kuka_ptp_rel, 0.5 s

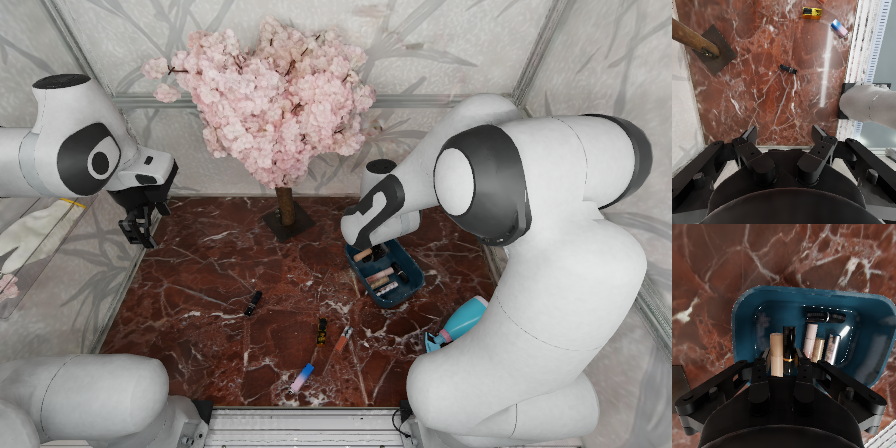R joints -3 13 18 -143 -9 155 35, 449 -176 73, -1 0 -100, -84 -54 1, 36. L joints 1 -41 0 -152 1 112 44, 333 311 329, 1 2 -100, -100 -2 -1, 85. Camera -117 -76 872, 65 0 -76, 0 -100 -1

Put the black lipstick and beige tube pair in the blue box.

R: PTP_REL {A1 1.35, A2 4.06, A3 -2.26, A4 0.63, A5 -2.08, A6 3.57, A7 3.20}
R: GRIP(0.0)
